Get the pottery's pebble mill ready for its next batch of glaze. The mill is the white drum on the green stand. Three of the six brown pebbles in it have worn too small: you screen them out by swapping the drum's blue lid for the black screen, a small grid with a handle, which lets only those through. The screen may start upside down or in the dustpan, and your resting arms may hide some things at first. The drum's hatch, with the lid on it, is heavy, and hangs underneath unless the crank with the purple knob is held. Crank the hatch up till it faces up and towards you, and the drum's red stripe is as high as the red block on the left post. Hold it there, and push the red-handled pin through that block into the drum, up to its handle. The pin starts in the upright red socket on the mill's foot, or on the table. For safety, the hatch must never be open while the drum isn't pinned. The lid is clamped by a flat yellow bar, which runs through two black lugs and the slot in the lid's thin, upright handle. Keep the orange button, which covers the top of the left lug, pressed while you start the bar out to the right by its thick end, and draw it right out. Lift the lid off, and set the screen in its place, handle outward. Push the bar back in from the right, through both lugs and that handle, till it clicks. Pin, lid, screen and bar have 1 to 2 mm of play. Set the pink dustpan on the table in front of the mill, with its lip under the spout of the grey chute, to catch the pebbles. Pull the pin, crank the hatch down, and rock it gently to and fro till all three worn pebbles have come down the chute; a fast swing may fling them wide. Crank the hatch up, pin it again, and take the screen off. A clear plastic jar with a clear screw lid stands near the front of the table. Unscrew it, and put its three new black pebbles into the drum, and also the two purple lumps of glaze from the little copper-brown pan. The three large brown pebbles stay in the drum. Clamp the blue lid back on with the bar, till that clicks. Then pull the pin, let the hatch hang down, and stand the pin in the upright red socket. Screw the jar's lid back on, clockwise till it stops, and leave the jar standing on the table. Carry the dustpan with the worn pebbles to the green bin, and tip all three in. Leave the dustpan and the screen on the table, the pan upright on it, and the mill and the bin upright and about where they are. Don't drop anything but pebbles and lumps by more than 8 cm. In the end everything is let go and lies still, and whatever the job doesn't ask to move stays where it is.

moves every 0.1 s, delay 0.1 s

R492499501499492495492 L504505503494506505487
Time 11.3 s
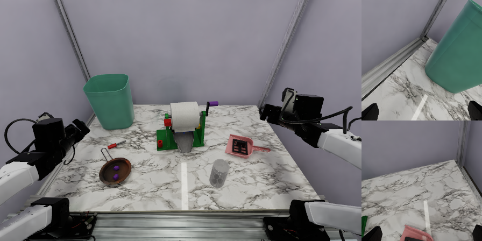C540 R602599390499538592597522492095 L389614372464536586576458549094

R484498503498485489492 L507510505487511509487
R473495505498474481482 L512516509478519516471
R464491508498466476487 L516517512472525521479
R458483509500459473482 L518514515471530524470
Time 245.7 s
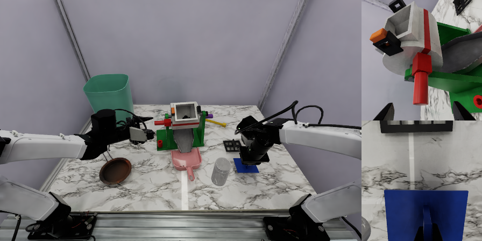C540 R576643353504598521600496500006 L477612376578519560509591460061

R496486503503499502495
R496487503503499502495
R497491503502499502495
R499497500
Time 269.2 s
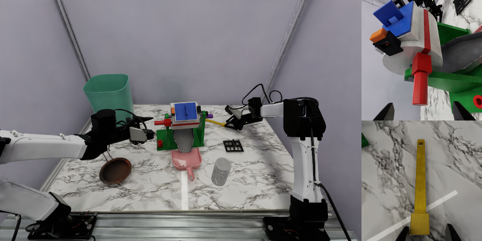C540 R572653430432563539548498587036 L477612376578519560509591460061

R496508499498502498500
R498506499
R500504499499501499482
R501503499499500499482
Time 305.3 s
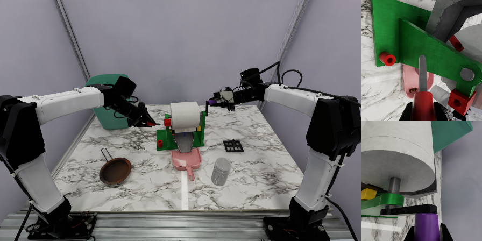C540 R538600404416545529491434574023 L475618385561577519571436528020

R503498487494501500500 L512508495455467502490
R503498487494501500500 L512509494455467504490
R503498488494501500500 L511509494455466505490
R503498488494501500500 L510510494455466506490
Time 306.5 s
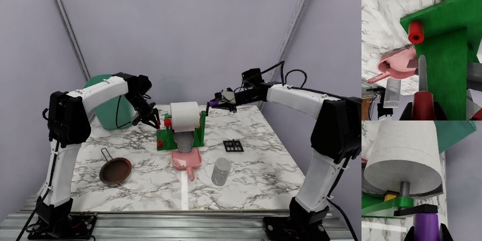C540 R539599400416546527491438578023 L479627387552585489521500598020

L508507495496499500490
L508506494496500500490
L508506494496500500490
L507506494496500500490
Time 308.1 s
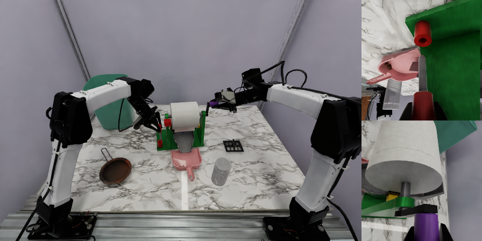C540 R539599400416547527491438578023 L481630386552584487520504598020

R500499502
hold
R500499502
hold
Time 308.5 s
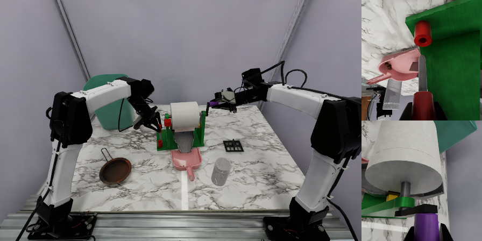C540 R539599400416547527491438578023 L481630386552584487520504598020

hold
hold
hold
hold
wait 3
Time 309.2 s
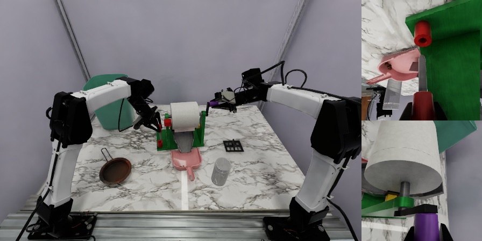C540 R539599400416547527491438578023 L481630386552584487520504598020

hold
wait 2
R500499500500499500517 L498502501
R500499500500499500517 L496505501
R499500499500499500534 L495507502
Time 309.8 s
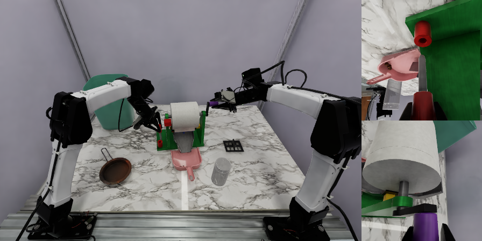C540 R539599401416547528491437578032 L481630386552584486520504598020

R499503496499498500522 L494507502
R499504496499498500514 L495503504
R499504496 L495500504
R504501494 L497497504
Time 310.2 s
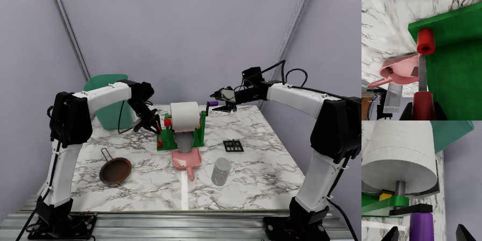C540 R539598401416546529492437577059 L480633385552584485520505598020

R510498492 L498497503
R518493489 L498497502
R525488487 L498497502
R527482484 L498497502
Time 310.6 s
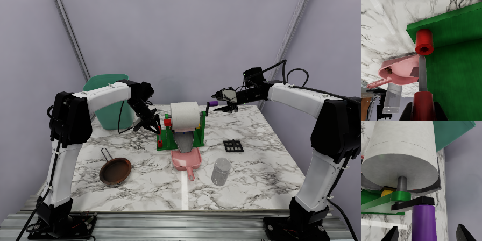C540 R542599401417548529492438578060 L480633386552584486520505598020

R524476481501497502500 L498497502
R515473481503496502500 L499497501
R506474483504495502500 L500498500
R500477486504495502500 L500498499
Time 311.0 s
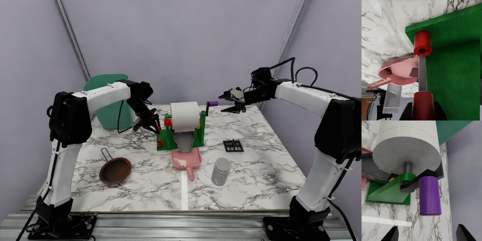C540 R549599400418549529492441580060 L479633386552584486520504598020

R499480488504496502500 L501498499
R499482489504497503500 L501498499
R499482490504497503500 L501498499
R499483491504497502500 L500498499
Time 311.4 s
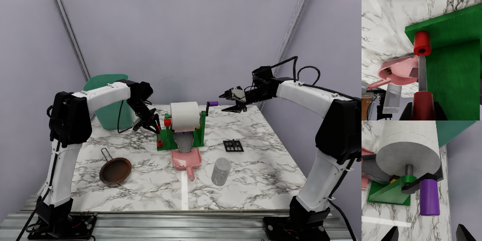C540 R549597399417549528491440580060 L479633386552584486520504598020

R500489493502498501500 L500498499
R500497497 L500498499
L501497500
R501501501 L501497500
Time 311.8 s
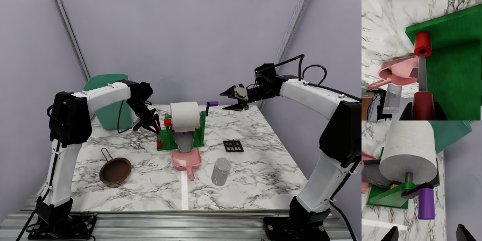C540 R549593397416547527490438578060 L479633386552584486520504598020

R501501502 L501497500
R501501502 L501498500
R501501502 L500498500
R501502502
R500502502
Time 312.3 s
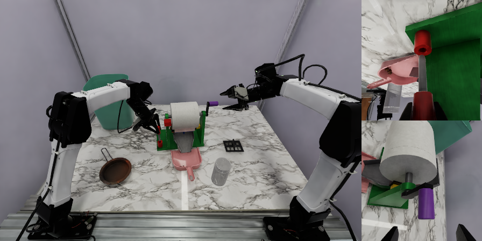C540 R549593397416547527490438578060 L479633386552584486520504598020

R500502501
R500502501
R500502501
R500502501
R500502501
R500502501
R500502501
R500502501
R500502501
R500502501 L500502501
R500502501 L499504501
L499506501
L499509501
L499512501
L499513501
L499514501
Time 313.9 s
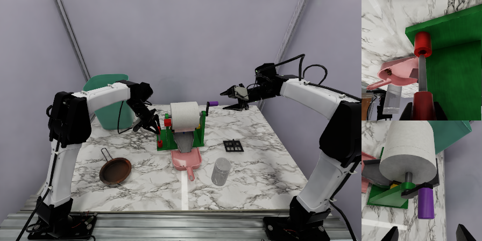C540 R549593397416547527490438578060 L479634386552584486520504598020

L499514502
L499516501
L499515501
L499516500
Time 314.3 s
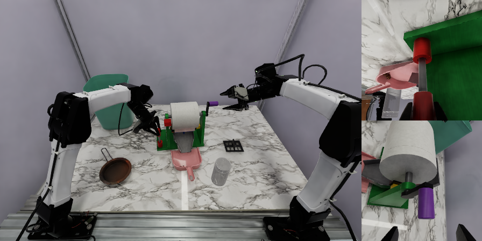C540 R549593397416547527490438578060 L479637386552584487520503598020

L499516501
L499513501
L499510501
L499507501
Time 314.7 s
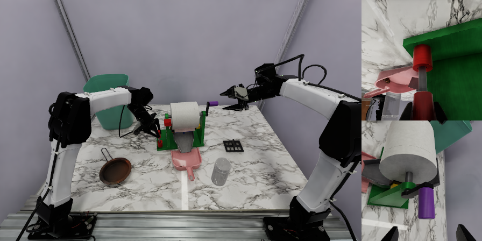C540 R549593397416547527490438578060 L479640386552584487520503598020

L499507500
L499506500
L499505500
L499504500
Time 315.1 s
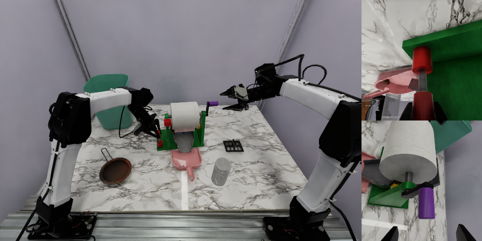C540 R549593397416547527490438578060 L479641386552584487520503598020

L499503500
L499503500
L499502500
L499502500
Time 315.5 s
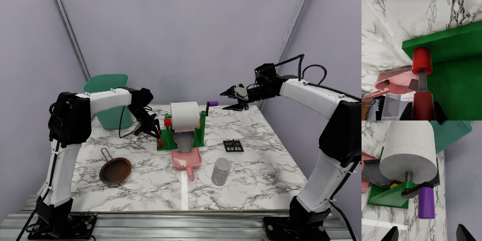C540 R549593397416547527490438578060 L479641386553584487520503598020

L499502500
L499502500
L500502500
L500502500
L499502500
L499502500
L500502500
L500502500
L500502500
L500502500
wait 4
L499500500500500501514
hold
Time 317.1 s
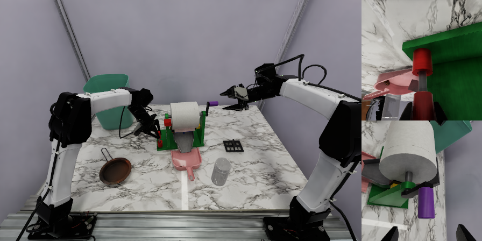C540 R549593397416547527490438578060 L479642386553584486520503598020

L500500500500500501496
L500499500500500501487
L500499501500500500492
hold
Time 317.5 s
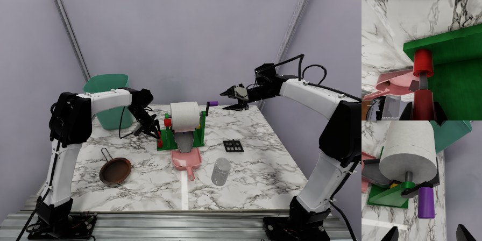C540 R549593397416547527490438578060 L479642386552584486520504598021

hold
hold
L500499501501500500517
L500499501501500500517
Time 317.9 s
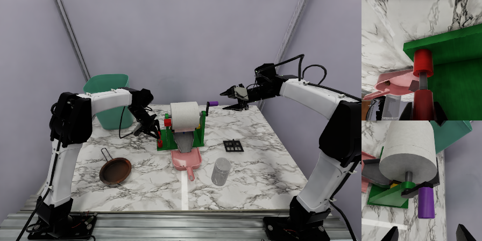C540 R549593397416547527490438578060 L479642386552584486520504598023

L500499501501500500511
hold
hold
hold
L500499500500500500519
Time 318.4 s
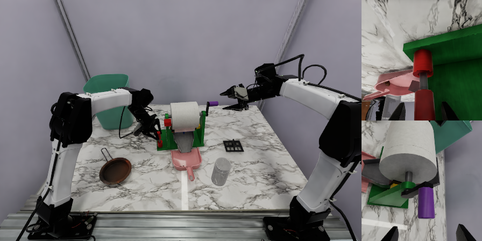C540 R549593397416547527490438578060 L479642386552584486520504598037

L500499500500500500519
L500499500500500500512
hold
hold
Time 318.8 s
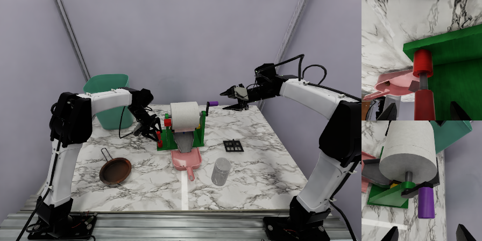C540 R549593397416547527490438578060 L479642386552584486520504598055

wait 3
L497494500
L493489501
L487480502
L482475502
L479469491502509505500
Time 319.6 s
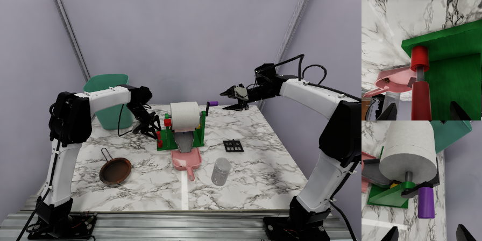C540 R549593397416547527490438578060 L477638388552584487519503598055

L478464479504517510500
L481466464507529516500
L482470453509535521500
L484475443510540525500
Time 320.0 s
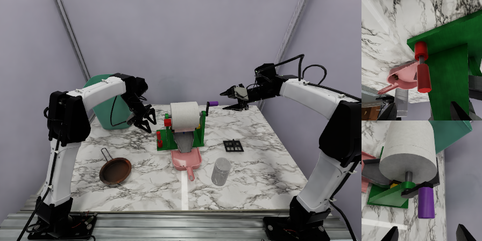C540 R549593397416547527490438578060 L471629387544589487532499595055

L485474440511543526500
L491472440515541527495
L497472443520539526495
L511480442526534526500
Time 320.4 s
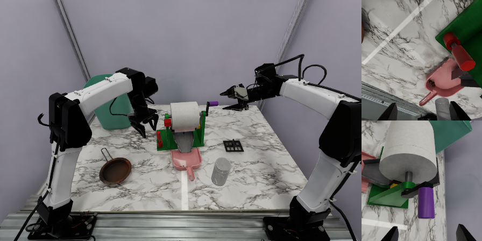C540 R549593397416547527490438578060 L471623371515598485567501575053

L522489441530531526500
L529498445535527524500
L535502454539523520500
L536506463543520515500
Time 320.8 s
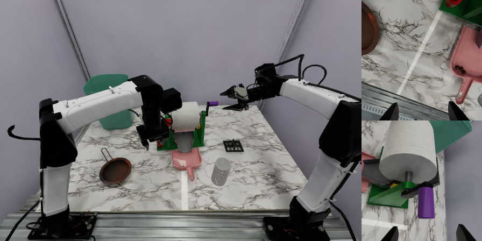C540 R549593397416547527490438578060 L480620349491599509590505544051

L539505470545519511500
L543513481546520506500
L548520489546521502500
L552538501547518502500
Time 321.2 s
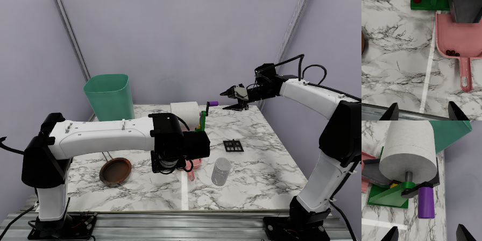C540 R549593397416547527490438578060 L494623334487587548598505518051

L557549507548514502500
L552550515546504502500
L545544516544497501500
L533527516538492497500
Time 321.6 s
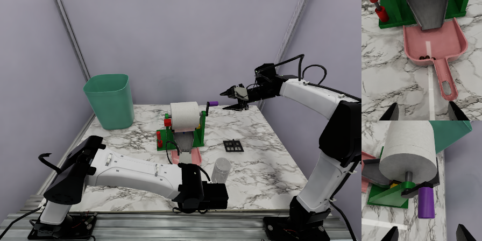C540 R549593397416547527490438578060 L509640335490562578599509505051

L525510514533492494500
L509493508524495496500
L501485503517498498500
L496484500511500500500
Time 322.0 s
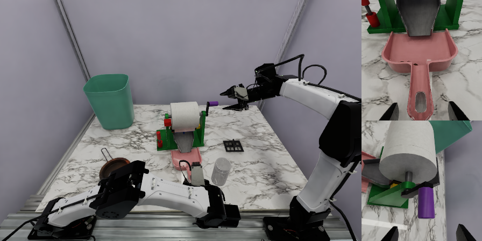C540 R549593397416547527490438578060 L517649339484542589599504516051

L498487498508501501500
L499491497507502501500
L500492497506502501500
L500495498505502501500
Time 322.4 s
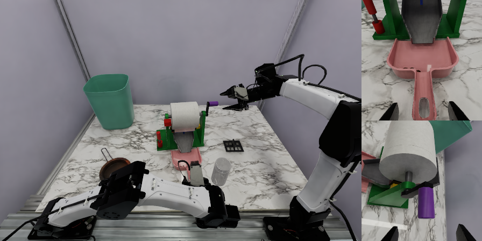C540 R549593397416547527490438578060 L516646340484538591599502517051

L499498499504502501500
L499500500
L498502501
L499502501
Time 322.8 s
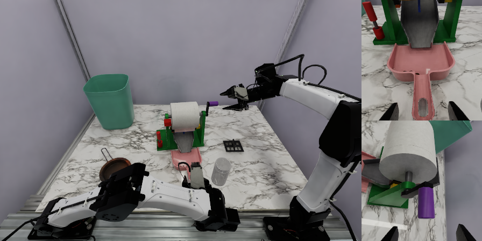C540 R549593397416547527490438578060 L516644339485534593599502515051

L499503500
hold
hold
hold
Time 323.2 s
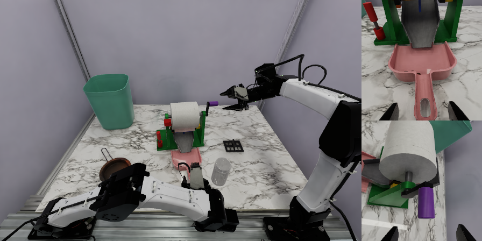C540 R549593397416547527490438578060 L516645339485533593599503515051

hold
hold
hold
hold
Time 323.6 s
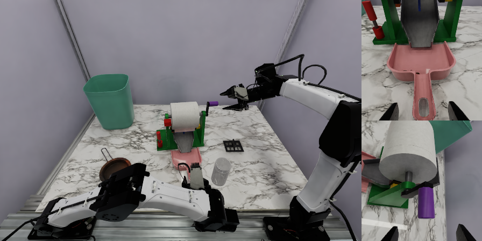C540 R549593397416547527490438578060 L516645339485533593599502515051

L500501507499498500500
L499504514499497500500
L499506519499497500500
L500508522498497500500
L499509523499497501500
L498509521
